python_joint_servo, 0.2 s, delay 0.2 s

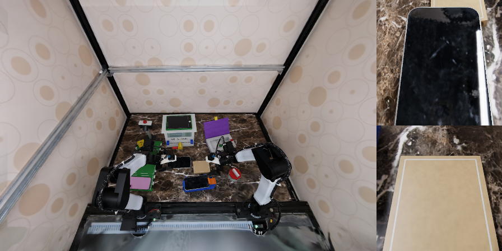R joints 20 106 41 -5 -51 -64, 253 -76 13, -5 81 -59, 100 6 -1, 94. L joints -5 83 37 -26 44 79, 254 164 73, 18 -71 -68, -98 -4 -21, 71. Camera -130 60 887, 64 -1 -76, -1 -100 0
right.servo_j([0.341, 1.854, 0.723, -0.087, -0.886, -1.113])
right.gripper.move(0.094)
left.servo_j([-0.087, 1.442, 0.654, -0.445, 0.763, 1.384])
left.gripper.move(0.071)

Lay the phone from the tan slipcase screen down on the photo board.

right.servo_j([0.338, 1.788, 0.772, -0.237, -0.912, -1.121])
right.gripper.move(0.095)
left.servo_j([-0.140, 1.272, 0.528, -0.200, 0.815, 1.469])
left.gripper.move(0.060)
